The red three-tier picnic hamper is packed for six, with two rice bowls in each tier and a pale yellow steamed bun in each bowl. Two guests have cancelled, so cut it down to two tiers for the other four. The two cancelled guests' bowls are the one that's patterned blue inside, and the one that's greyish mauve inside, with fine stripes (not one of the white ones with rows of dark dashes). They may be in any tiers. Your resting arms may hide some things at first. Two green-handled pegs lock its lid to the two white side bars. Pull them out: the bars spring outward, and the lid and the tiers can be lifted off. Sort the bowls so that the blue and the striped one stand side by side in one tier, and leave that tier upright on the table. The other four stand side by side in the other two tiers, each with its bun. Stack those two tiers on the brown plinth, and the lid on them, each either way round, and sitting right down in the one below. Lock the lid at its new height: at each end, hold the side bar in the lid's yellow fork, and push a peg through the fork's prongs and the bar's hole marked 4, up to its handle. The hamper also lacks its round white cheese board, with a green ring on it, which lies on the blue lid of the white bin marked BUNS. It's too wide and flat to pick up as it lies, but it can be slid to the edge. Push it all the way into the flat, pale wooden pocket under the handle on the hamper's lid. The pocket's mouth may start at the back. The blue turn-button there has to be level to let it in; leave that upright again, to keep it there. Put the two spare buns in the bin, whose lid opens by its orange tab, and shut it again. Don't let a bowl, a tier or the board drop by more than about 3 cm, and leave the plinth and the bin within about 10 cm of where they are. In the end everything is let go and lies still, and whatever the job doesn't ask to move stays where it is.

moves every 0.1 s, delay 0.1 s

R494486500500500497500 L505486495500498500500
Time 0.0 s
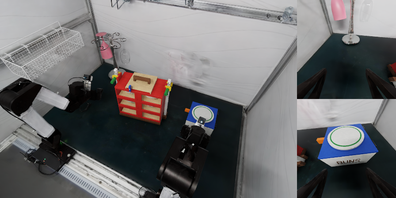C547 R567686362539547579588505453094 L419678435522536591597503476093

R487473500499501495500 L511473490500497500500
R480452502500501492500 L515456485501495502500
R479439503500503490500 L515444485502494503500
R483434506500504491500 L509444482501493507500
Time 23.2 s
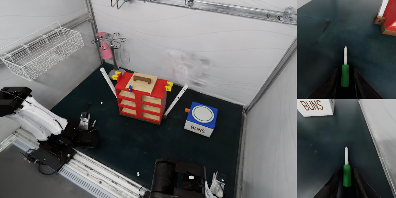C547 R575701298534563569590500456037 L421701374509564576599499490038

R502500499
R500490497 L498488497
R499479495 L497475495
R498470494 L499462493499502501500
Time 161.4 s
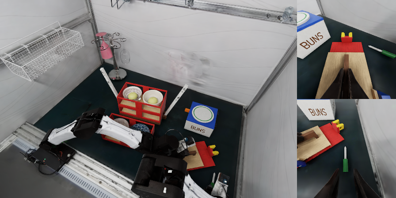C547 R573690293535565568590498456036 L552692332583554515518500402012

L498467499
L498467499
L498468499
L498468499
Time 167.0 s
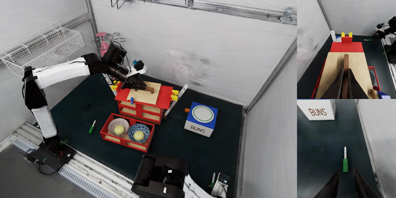C547 R573690293535565568590498456036 L497627388586549485477511403012

L493528518490510507490
L493528525490509507490
L493525517490508506490
L495528518490507505490
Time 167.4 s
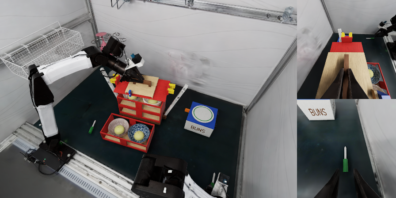C547 R573690293535565568590498456036 L495628398584552485476511404012

L499534516490507504490
L502537519489507503490
L503544515489506504490
L502543511489506503490
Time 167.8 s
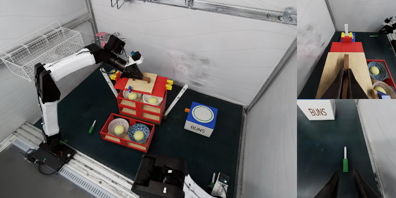C547 R573690293535565568590498456036 L494634408583553485476510403012

L503537502490506502490
L504535495490507501490
L504537493490507501490
L503539492489507502490
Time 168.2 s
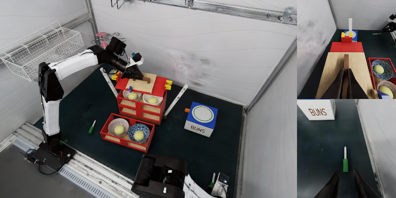C547 R573690293535565568590498456036 L494637410584553485476511404012

L502536493489506502490
L502534492489506502490
L502535492489506502490
L501536491489506502490
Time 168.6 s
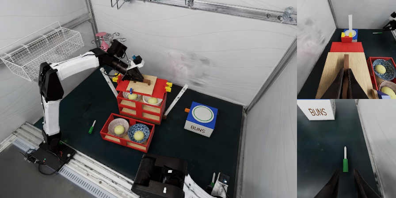C547 R573690293535565568590498456036 L495641410584553485476511404012

L501536491489506502490
L500532491489506502490
L500527491489506502490
L500524491489506502490
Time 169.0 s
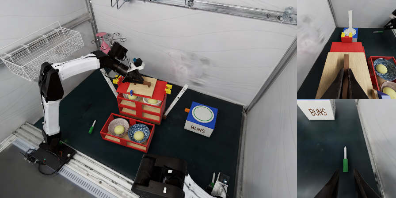C547 R573690293535565568590498456036 L495643410584553485476511404012

L500525490489506502490
L500525490489506502490
L500525490489506502490
L499524491490505503490
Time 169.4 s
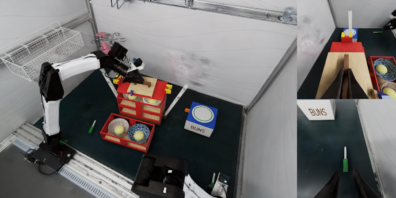C547 R573690293535565568590498456036 L495645410583552483474509404012

L499519492491504502490
L498509493494503501490
L498500494497502500490
L499496496
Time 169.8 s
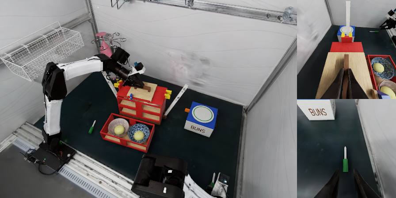C547 R573690293535565568590498456036 L495650408582553476471502404012

L499496498
L500497499
L500496500
L500496500
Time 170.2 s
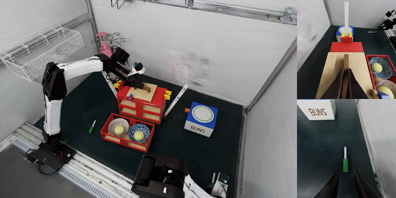C547 R573690293535565568590498456036 L495650408581553475471501404012

L500496500
L501496500
L501496500
L501496500
L501496501
L500496501
L500496501
L500497501
L500497501
L500497501
L500497501
L500497501
L500498501
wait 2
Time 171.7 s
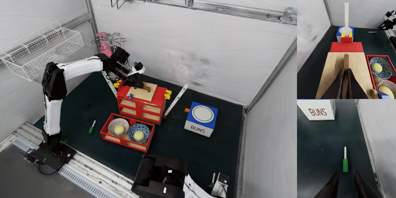C547 R573690293535565568590498456036 L495650408582552476471501404012

hold
L500502499
L499505499500500499490
L499508499
L499511499
L499510498
L499511499
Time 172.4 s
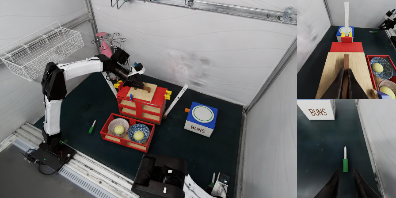C547 R573690293535565568590498456036 L495651408582552476471502404012

L499511499
L499511498
L499509498
L499506498
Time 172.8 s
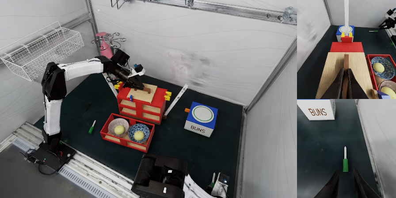C547 R573690293535565568590498456036 L495653408582552476471502404012

L499505498
L499505498
L498505498
L499505498
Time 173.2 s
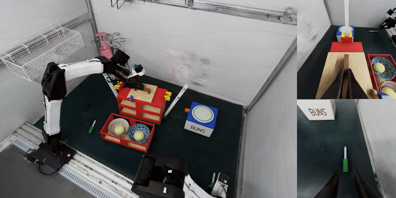C547 R573690293535565568590498456036 L495653408582552476471503404012

L499504498
L499504499
L499505499
L499505499
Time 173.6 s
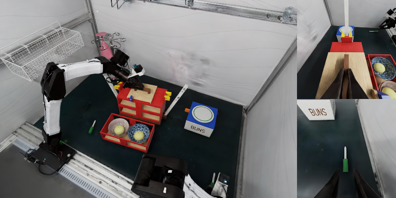C547 R573690293535565568590498456036 L495653407583551476471503404012

L499505499
L499505499
L499504499
L499504499
L499504499
L499504499
L499504499
L500504499
L500503500
L500503500
L500503500
L500503499
L500503500
L500503499
L500503500
L500503500499500501540
L500503500499500501540
L500503500499500501534
L501502502500500500506
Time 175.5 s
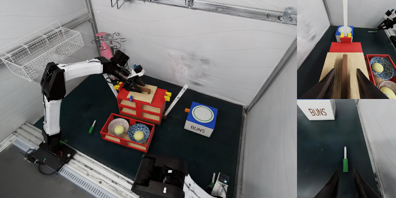C547 R573690293535565568590498456036 L494653407582551475470501405054

L501502503
L501501503
L501501503
L501499503
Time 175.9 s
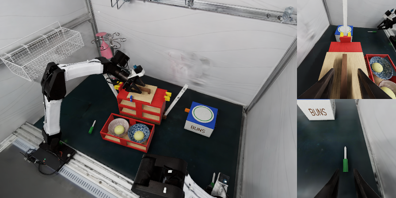C547 R573690293535565568590498456036 L495654407582551474470500405056

L497485504
L494472504
L489457503501499498500
L484450501501498497500
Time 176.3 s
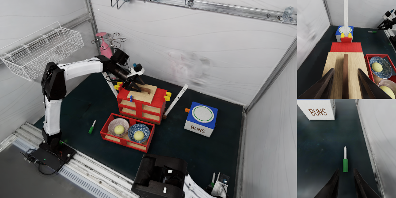C547 R573690293535565568590498456036 L494649409582551475471502404056

L469448495500496496496
L455442491500493494500
L448444487501492492483
L448453484500492492486
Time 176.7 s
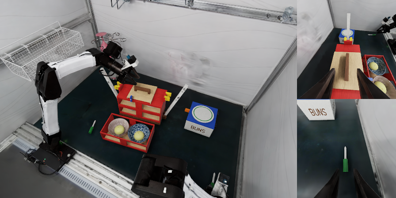C547 R573690293535565568590498456036 L483637410586548481477503403045

L454467484498493493492
L472481489497496495500
L472489489497495495487
L468492486496494494487
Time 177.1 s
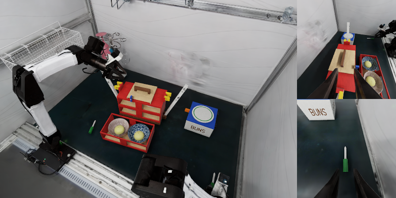C547 R573690293535565568590498456036 L471631407589544486484501401032

L458492483496493493493
L469483487500495492500
L472488489502494492487
L472499489501492494487
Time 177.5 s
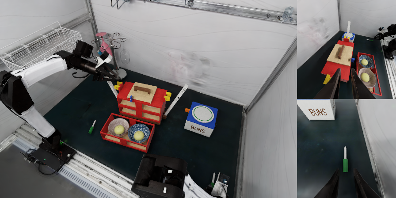C547 R573690293535565568590498456036 L460631404592539491491498400019

L464510489499489495493
L474501493501491495500
L477503498504489496494
L478509503505487498494
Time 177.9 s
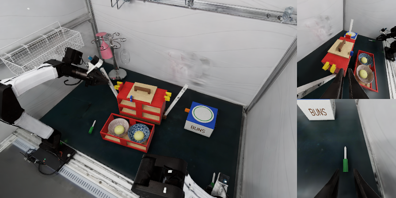C547 R573690293535565568590498456036 L450636402593537500502496400008

L475516504504485500500
L474517514507481502500
L474518521509478503500
L481512520509482503500
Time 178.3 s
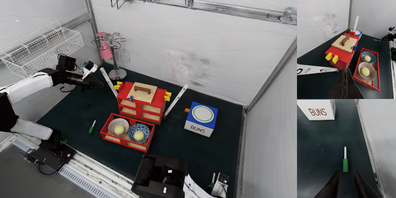C547 R573690293535565568590498456036 L442644402591538514516497401003

L481510528509480502496
L481507535510478500500
L482506531509481499500
L484500534509483496500
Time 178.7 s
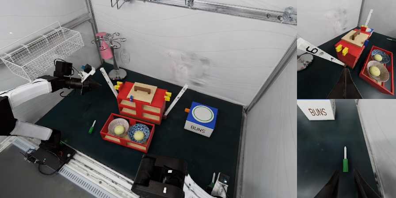C547 R573690293535565568590498456036 L437651409587540530533500406000

L487492536511485493500
L489493534510487493500
L493492530507494490500
L497487526507499488500
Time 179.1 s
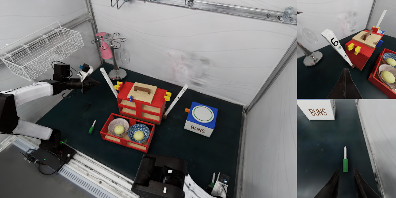C547 R573690293535565568590498456036 L434652418585533541542503409000

L500484522507502487500
L503483512506504489500
L503481507506505490500
L503482506506505490500
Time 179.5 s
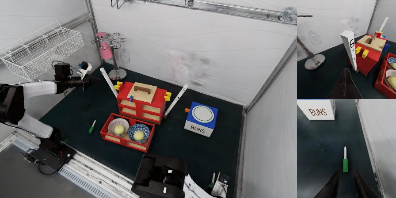C547 R573690293535565568590498456036 L434651424589523540541501409000

L502483508505505490500
L503484508505505491500
L502484506505503493500
L502482505505503493500
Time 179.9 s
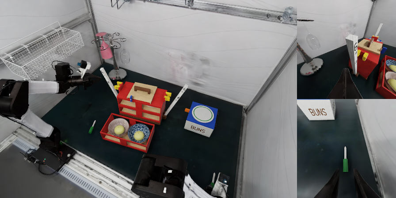C547 R573690293535565568590498456036 L434651426592516535536498407000

L501482506506503493500
L500484506505502495500
L500486504504500496500
L500484502505500498500
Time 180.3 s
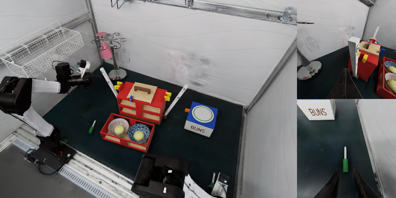C547 R573690293535565568590498456036 L435650427594511533533497406000

L500485503505499498500
L500487502504499499500
L500487503504499499500
L500489503503499499500
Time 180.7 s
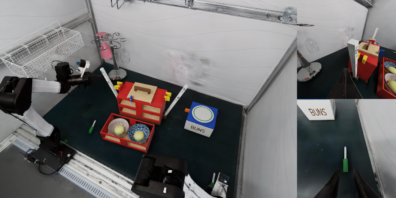C547 R573690293535565568590498456036 L435649427594510532533498406000

L500491502503499499500
L500494501
L499496500
L499498500
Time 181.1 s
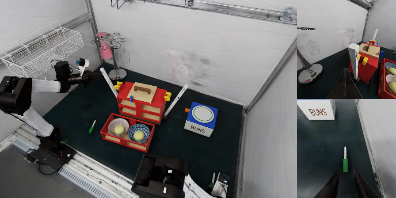C547 R573690293535565568590498456036 L435647428594509533533499406000

hold
hold
hold
hold
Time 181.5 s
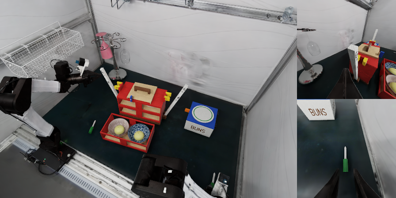C547 R573690293535565568590498456036 L435646428594508533533500406000

R501507504
R502514508501500501500
R502515508
R504515506
R507512504
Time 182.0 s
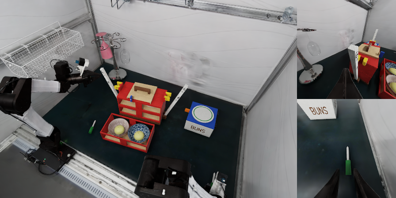C547 R573694296533564569590501457036 L435646428594508533533500406000

R507513504
R505513504
R505509502
R506508501
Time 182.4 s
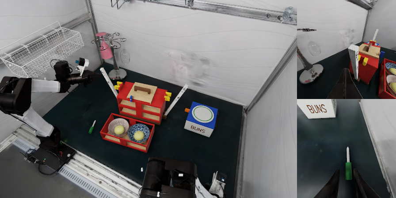C547 R573697298533564570590501457036 L435646428594508533533500406000

R505509501
R504511502
R503511502
R504507501
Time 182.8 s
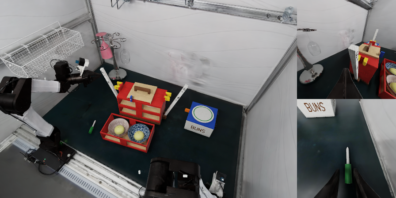C547 R574699298533564570590501457036 L435646428594508533533500406000

R503505500
R503503499
R501504499
R501504499
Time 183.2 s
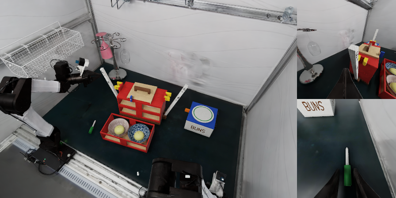C547 R575699299534564569590500456036 L435646428594508533533500406000

R500504500
R500503500
hold
hold
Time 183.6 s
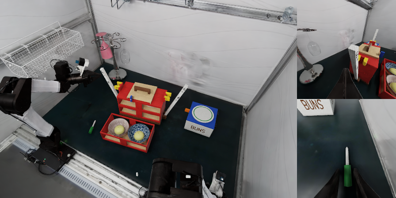C547 R575700298534564569590499456036 L435646428594508533533500406000

hold
hold
hold
hold
R499500500500499501464
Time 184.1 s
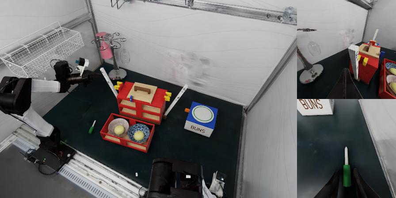C547 R575700298534564568590499456036 L435646428594508533533500406000

R499500500500499501464
R499500500500499501485
R500500500500500501486
R500500500500500501486
R500486500
R500473499
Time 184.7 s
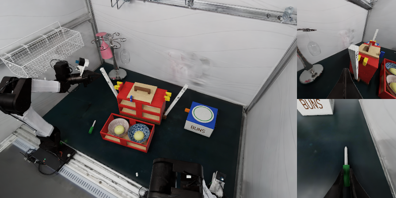C547 R574700298533565568590501456015 L435646428594508533533500406000

R497460505498500501490
R493454511497500501490
R480464521496499507490
R472476525496501512490
